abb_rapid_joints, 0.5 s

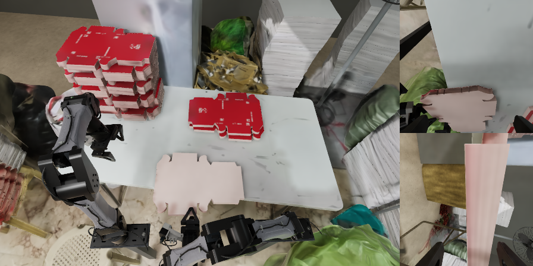R joints 104 144 90 -78 67 43, 66 46 4, 95 -4 -31, 31 1 95, 58. L joints 12 98 89 -87 15 -67, 285 329 162, -6 -26 -96, 98 -19 -1, 90. Camera -155 31 907, 56 -3 -83, -3 -100 1
T_ROB_R: MoveAbsJ [104.2,143.8,90.2,-77.6,66.7,43.2], vmax, fine, tool0;
T_ROB_R: g_MoveTo 58.2;
T_ROB_L: MoveAbsJ [11.7,97.7,88.6,-86.6,14.6,-66.6], vmax, fine, tool0;
T_ROB_L: g_MoveTo 90.4;

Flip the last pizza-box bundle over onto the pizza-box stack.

T_ROB_R: MoveAbsJ [99.0,139.2,83.6,-62.2,71.5,28.8], vmax, fine, tool0;
T_ROB_R: g_MoveTo 53.4;
T_ROB_L: g_MoveTo 90.8;
